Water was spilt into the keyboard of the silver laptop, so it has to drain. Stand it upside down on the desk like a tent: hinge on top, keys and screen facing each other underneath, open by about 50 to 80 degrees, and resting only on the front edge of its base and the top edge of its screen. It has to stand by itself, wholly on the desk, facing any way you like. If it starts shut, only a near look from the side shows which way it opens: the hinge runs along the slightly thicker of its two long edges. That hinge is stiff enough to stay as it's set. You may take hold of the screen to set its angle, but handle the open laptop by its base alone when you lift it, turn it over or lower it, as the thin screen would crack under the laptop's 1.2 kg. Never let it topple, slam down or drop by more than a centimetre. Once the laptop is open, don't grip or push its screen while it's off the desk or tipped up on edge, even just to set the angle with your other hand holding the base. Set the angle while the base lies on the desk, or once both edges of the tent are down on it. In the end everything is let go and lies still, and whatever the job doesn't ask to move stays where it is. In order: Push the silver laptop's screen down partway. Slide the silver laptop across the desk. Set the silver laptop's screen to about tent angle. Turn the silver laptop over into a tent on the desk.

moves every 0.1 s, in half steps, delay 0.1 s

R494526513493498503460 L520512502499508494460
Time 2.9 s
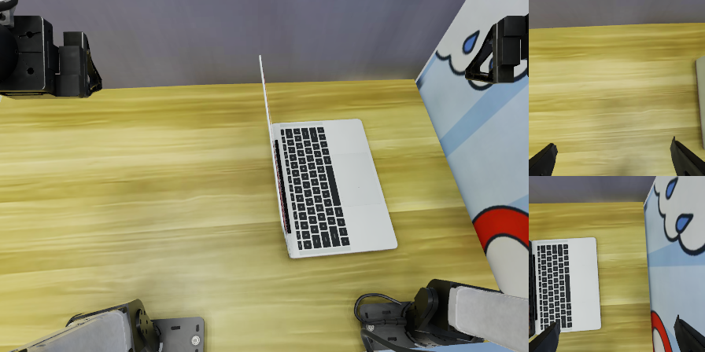C564 R579572321499588547600499505092 L443572313502589546600498501092

R486554524487496505460 L540522501497518491460
R483572532483496508460 L554528503497522486460
R476578535480494511465 L563524507501528484460
R475574533483494510477 L569522506504530483460
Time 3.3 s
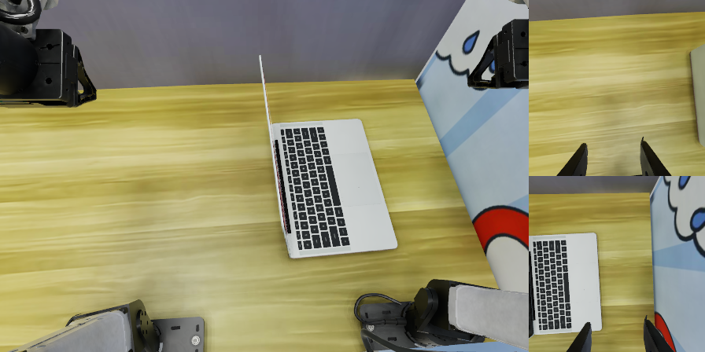C564 R578582325496592539600501507023 L448578314509590542600492495022

R473572532485494511494 L568520503504530483478
R470574533485494511500 L570518500505532482500
R468574532485496511500 L572516498506532480500
R468572532485496511500 L572514498506530480500
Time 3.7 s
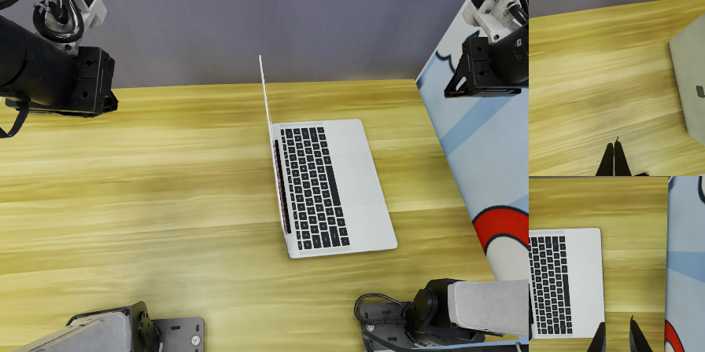C564 R575594331492595530599506509018 L457584314522590538597484481000

R470574530487496513500 L572514498506530480500
R470576533487496513500 L572514498506532480500
R468574529487496513500 L570514497505532479500
R467576531488496511500 L571514495505532479500
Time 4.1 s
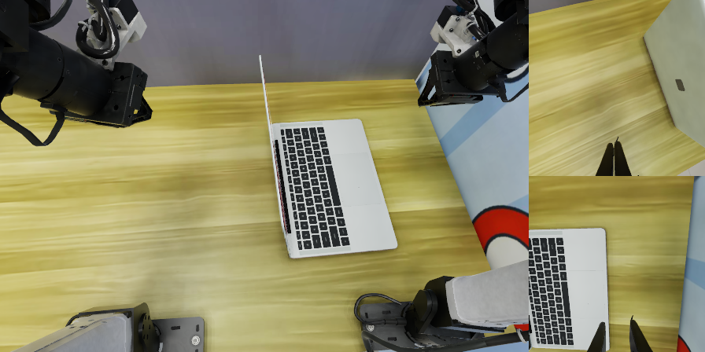C564 R572608338487597522599511510018 L468589314536587534591475467000

R467576531489498512500 L573518497506532477500
R468574529489498512500 L573518497505530479500
R469576527489498512500 L574520495504530476500
R468578529490498510500 L576520496504532476500
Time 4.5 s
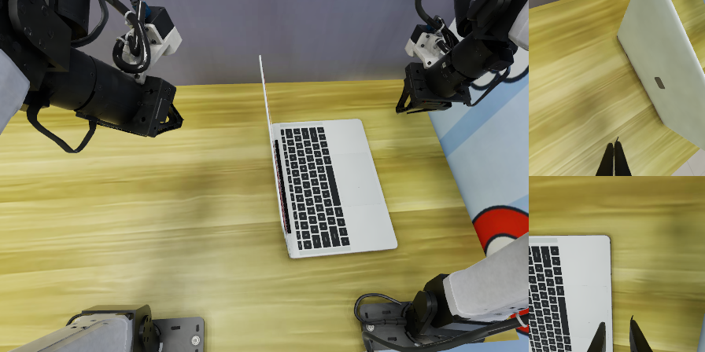C564 R569621344483597518598515511018 L478593315548583529583468454000

R469570525492498512500 L569520494501530477500
R472562520493498510500 L567518495503530478500
R474550516493498510500 L561516493502526480500
R475544515494498508500 L556514492502524480500
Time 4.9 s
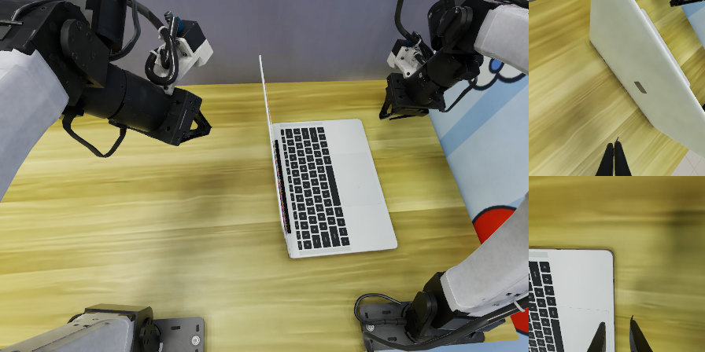C564 R566630347480597515598518511018 L485597314557579524575462445000

R478538514497498508500 L548510494502522482500
R480522511498500506500 L535504495502516487500
R483518508498500506500 L531502494503514488500
R484518506498498506500 L529502496503514488500
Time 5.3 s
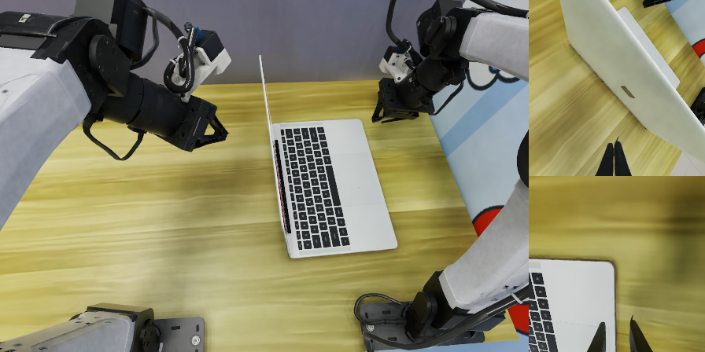C564 R565634349479597514598520510018 L490599314563575520569459440000

R483522508498498506500 L531504494502514489500
R483522508498498506500 L529502496502514489500
R483522508498498506500 L529504496502512489500
R483522508498498506500 L529504496501512488500
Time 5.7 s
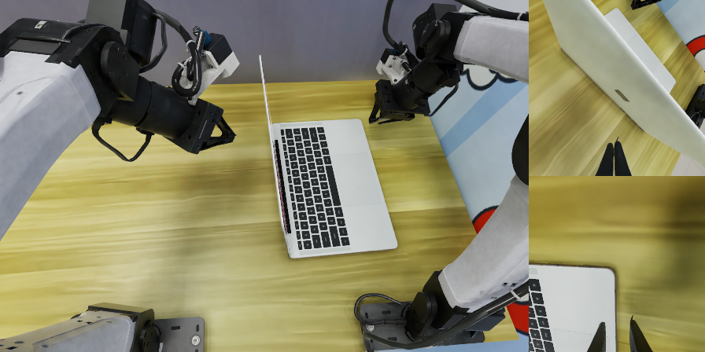C564 R564637350478597514597520511018 L493600314565573518565458437000

R484516506498498506500 L523502494500512490500
R483512503 L518498495501510491500
R486506503 L515496496503508492500
R486504503 L515494496502506494500
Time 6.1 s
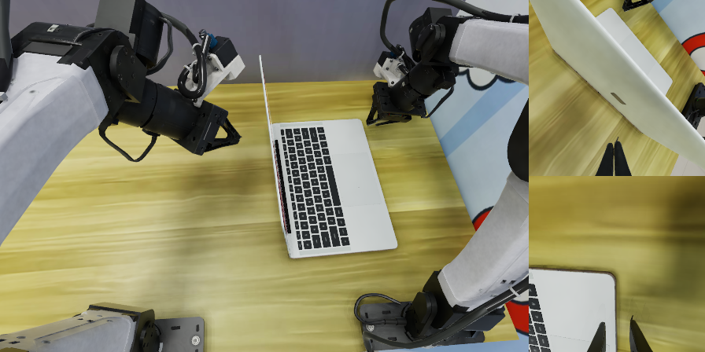C564 R564638350478597513597521511018 L494601314567572516563456436000

R486504503 L512494496502506494500
R488504504 L512494496502506494500
R489504502 L508494498503504495500
R493502503 L507496500
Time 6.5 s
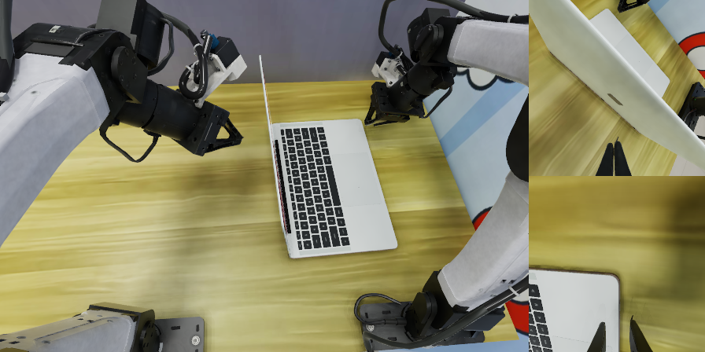C564 R563639350476596512597523511018 L495601314569571516561455434000

L504500498
hold
hold
hold
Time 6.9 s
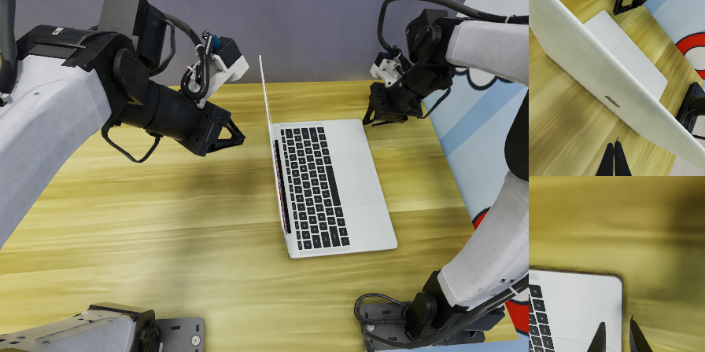C564 R562639350475596512597523511018 L496601314569570515560455434000

hold
R502506501 L511496502
R503512499 L520492502
R503518495 L525492503
R504524491 L523492506
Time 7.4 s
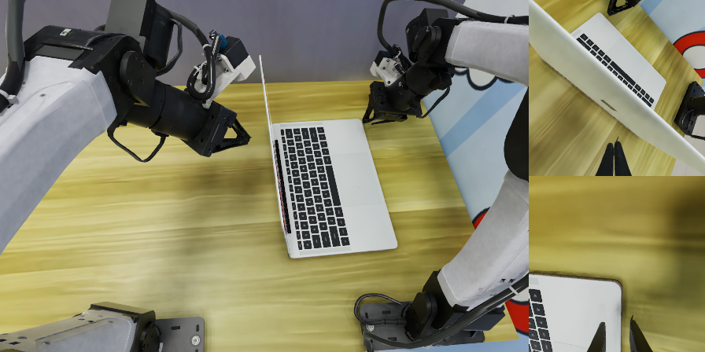C564 R562640352476596515597523512018 L500600313571569514557455431000

R503526488 L516492509496494502500
R503526488 L510492510498492503500
R503522488 L510492514498492503500
R503518488 L511490515499492504500
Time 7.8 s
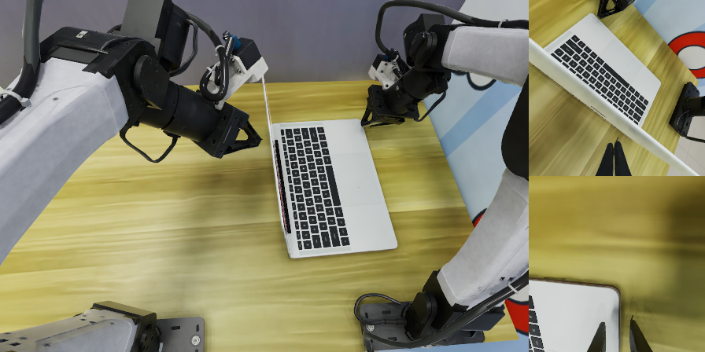C564 R562642352476596514597523511018 L502600312571569513557454431000

R503516488 L518486517501492503500
R503516488 L522482520502492501500
R503516488 L529480522502494501500
R503516488 L535478524503494499500
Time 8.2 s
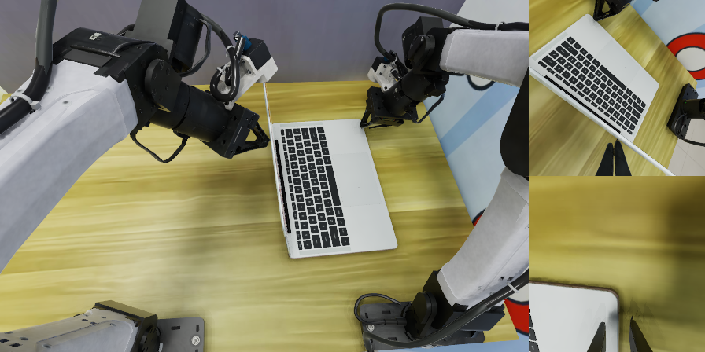C564 R562644352476596514597523511018 L505600312570570513557454432000

R503516488 L546476524
R503516488 L549476524502496497500
R503516488 L553478525502496497500
R503514488 L556480524501494496500
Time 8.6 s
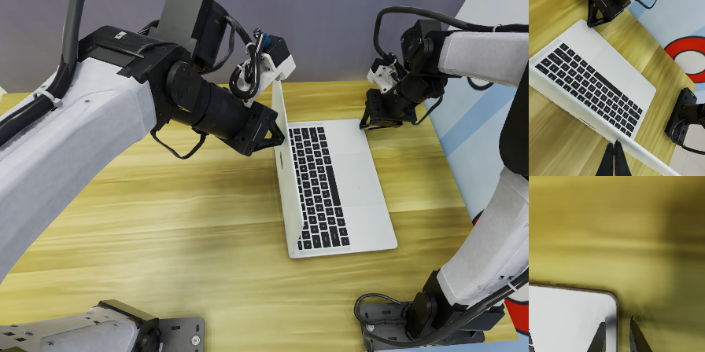C564 R562645352476596514597523511018 L514599313571569512556455430000

R503512488 L561484525501494498500
R503510488 L562486523501494498500
R503510488 L559490524500492500500
R503510488 L555494523500492500500
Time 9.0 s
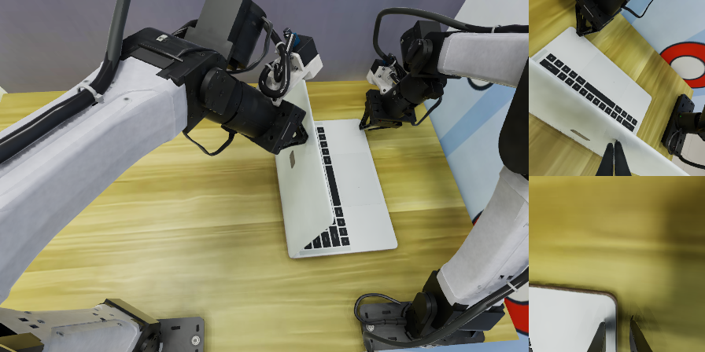C564 R562645352475596514597523511018 L523600314571569512555455430000

R503510488 L549496521498490499500
R503510488 L546498522500490500500
R503510488 L540500520499492502500
R503510488 L537502520499492502500
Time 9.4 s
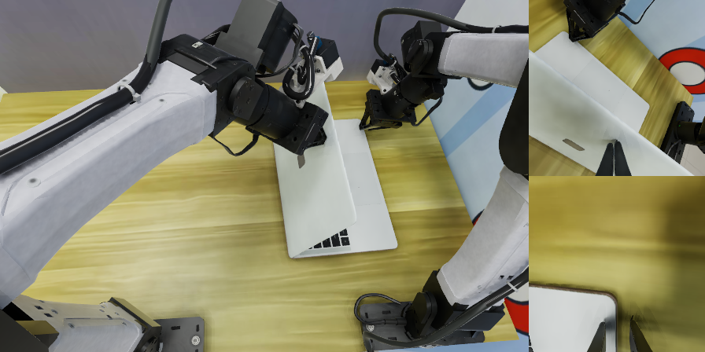C564 R562645352475596514597524511018 L528602315571569512556454431000

R503510488 L532502520499492502500
R503510488 L530502520499492502500
R503510488 L521498519501492503500
R503510488 L515496517502492501500
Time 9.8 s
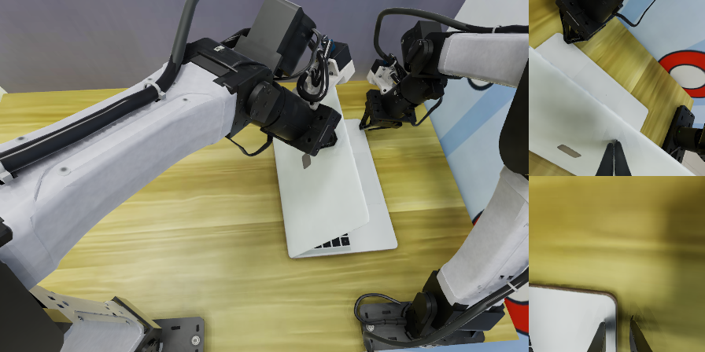C564 R562645352475596514597524511018 L532603315571570511556454431000

R503510488 L499490519501490503500
R503510488 L488488521502490504500
R503510488 L488486521502490504500
R503510488 L482482519502490504500
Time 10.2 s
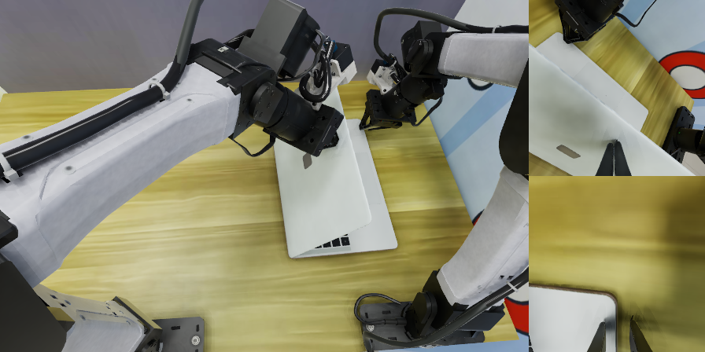C564 R562645352475596514597524511018 L532604315570570511557454432000

R503510488 L481476521504492501500
R503510488 L478472521507492500500
R503510488 L475468522507492500500
R503510488 L476464517507494500500
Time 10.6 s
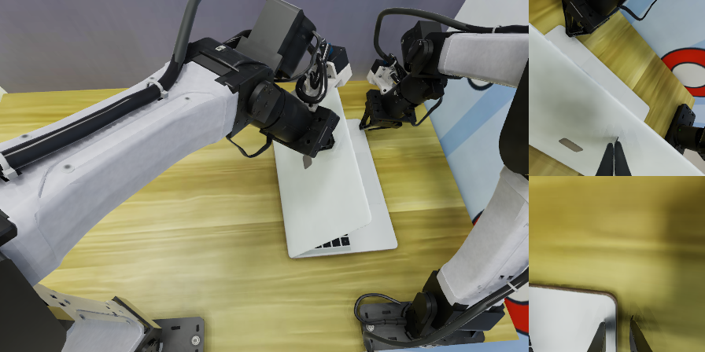C564 R562645352475596514597524511018 L529605314568572510559453434000

R503510488 L476460517508494498500
R503510488 L480456518509496497500
R503510488 L486458520511496495500
R503510488 L492460519511496495500
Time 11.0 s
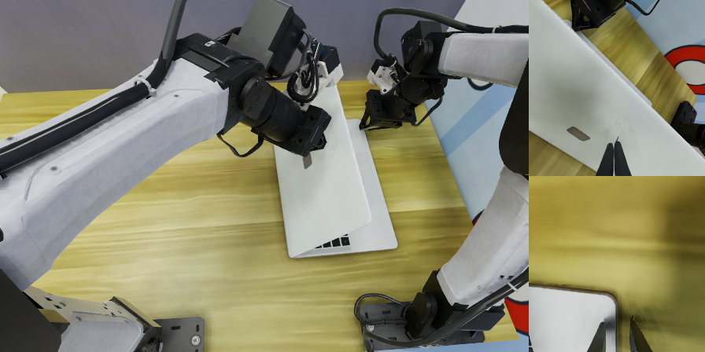C564 R562645352475596514597524511018 L527604314568573510560454435000

R503510488 L495462518511496495500
R503510488 L495462518511496495500
R503510488 L495462518511496495500
R503510488 L495464518509496497500
R503510488 L496468517509496497500
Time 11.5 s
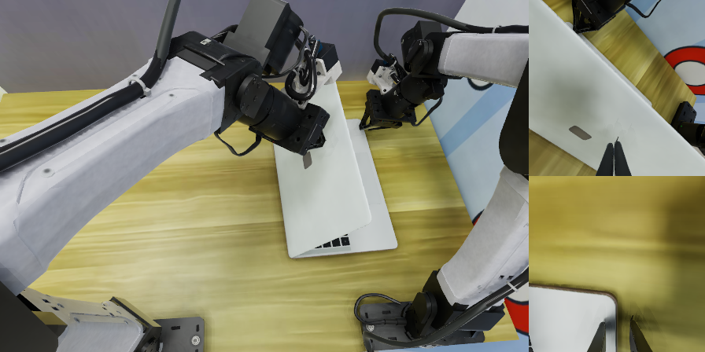C564 R562645352475596514597524511018 L527602315569572512559454434000

R503510488 L498480511506498499500
R503510488 L497494505
R503510488
R503510488 L499504502
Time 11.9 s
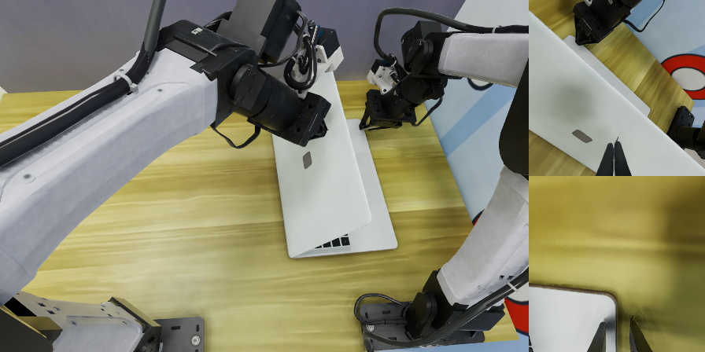C564 R562645352475596514597524511017 L527599316570570514559455433000

R503510488 L499504502
R503510488 L499504502
R503510488 L499504502
R503510488
R502508480494500498500 L478500490505504503500
R501508474492500497500 L455498477510508507500
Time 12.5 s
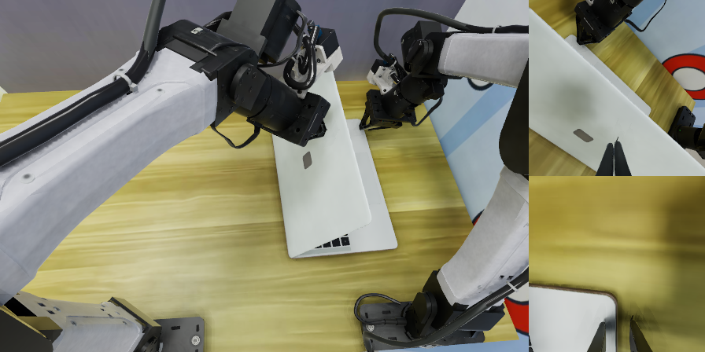C564 R562645352475596514597524511017 L526599316569571514560456433000

R496508473492500497500 L458512459520518514500
R494508474492500497500 L470534441526526518500
R491508474492500497500 L480562433525532524500
R488508475492500497500 L486570432526534525500
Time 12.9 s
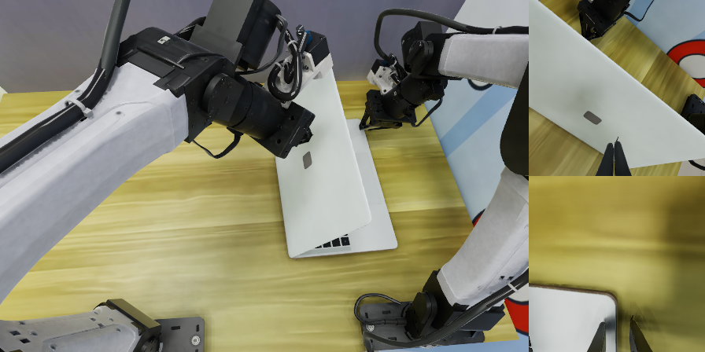C564 R562645352475596515597524511017 L520599310566573517556468423000

R484506474491498499500 L486564435529534525500
R481506475492496502500 L484560435529534525500
R475506476493494503500 L484558438529536525500
R473504476492494504500 L485560441527536524500
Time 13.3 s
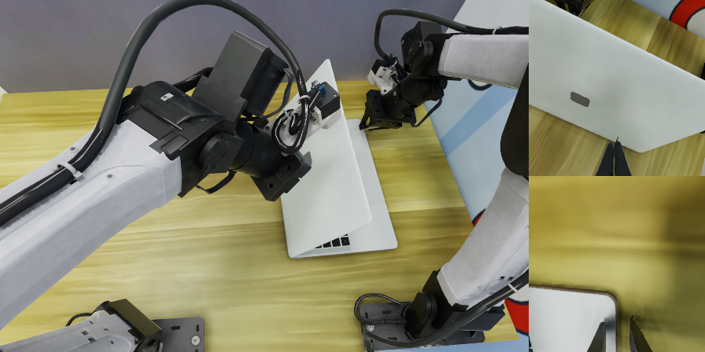C564 R562645352475596515597523510017 L518606300561577518543487411000

R468504476493494507500 L485562441527536524500
R464502478494492508500 L483562440527538524500
R459500479495492511500 L483564440526538525500
R455498481495490511500 L482566442526538525500
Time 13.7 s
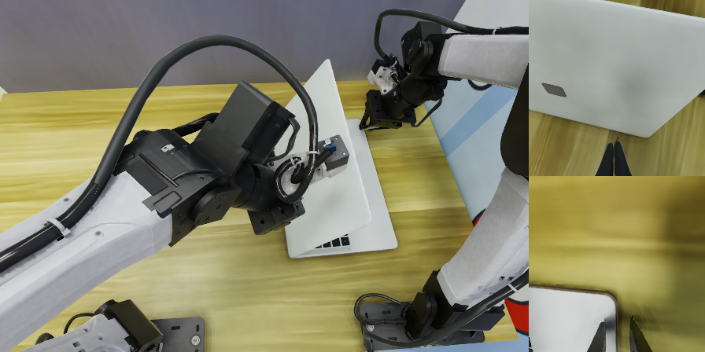C564 R562645352475596515597523510017 L517612291556580519526505403000

R451498483495490514500 L482570442524538526500
R447496485497490515500 L482574442522536527500
R441494486500488514500 L485580441520536531500
R437494489501486516500 L485588441521534534500
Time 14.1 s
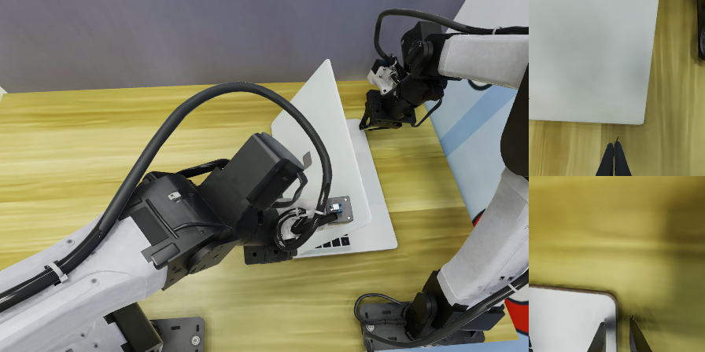C564 R562645352475596516597523511017 L516620282551584519504519402000

R435496489504484515500 L486596447517528536500
R434496491504484515500 L487602452514522539500
R439496490503486514500 L483582469510512531500
R434496491504484515500 L483576476508504527500
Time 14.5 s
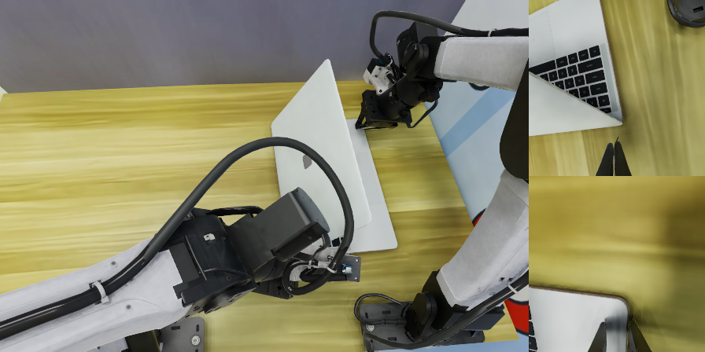C564 R560645352475595518596523513017 L518631274541589518485526405000

R426496495508482517500 L489572480509502526500
R416496496509478518500 L485564483504500522500
R406496499511474520500 L476550489500494517500
R395496501514472522500 L478532492499494509500
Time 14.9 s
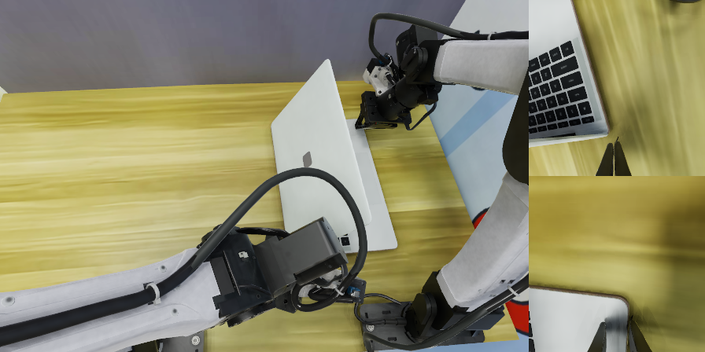C564 R560645352477595521597520515017 L519636273535591522480530407000

R384496503516468526500 L481530489497494508500
R376498500514466529500 L479530488497496508500
R369498500515464532500 L480530486497496508500
R500500500500500500500 L500500500500500500500
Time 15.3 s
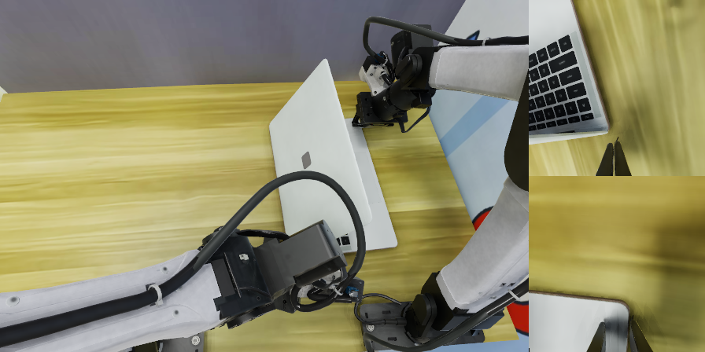C564 R559645354479594528597517518018 L517638273533592522481530406000

L500500500500500500500
R506500499 L502496501
R506500499 L503496502
R506494499 L502496501
R506490499 L502496501
R508490491494500505500 L503496502
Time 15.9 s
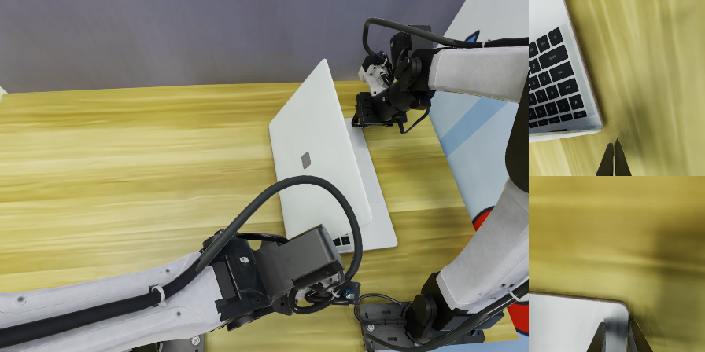C564 R558645354479593529597516519018 L517639272532592522481529406000

R513490485493500507500 L502496501
R513490485493502507500 L502496501
R515490486493502507500 L502496501
R515490486492502504500 L502496501
